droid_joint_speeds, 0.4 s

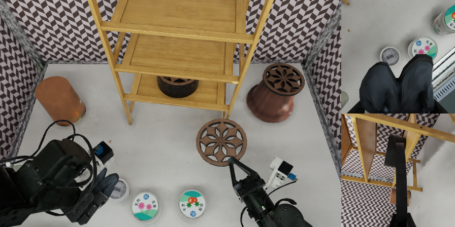R joints 49 20 6 12 24 77, 220 -161 207, 91 42 -6, 5 -24 -97, 9. L joints -47 59 76 -86 -3 -4, 138 175 261, 28 -24 -93, -66 -75 0, 73. Camera 2 -8 830, 51 1 -86, 1 -100 -1

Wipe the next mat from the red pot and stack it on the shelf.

[0.25, 0.78, 0.02, 0.77, -0.02, -0.14, 1.00, 0.01, 0.11, 0.06, 0.04, 0.00, 0.01, 0.66]
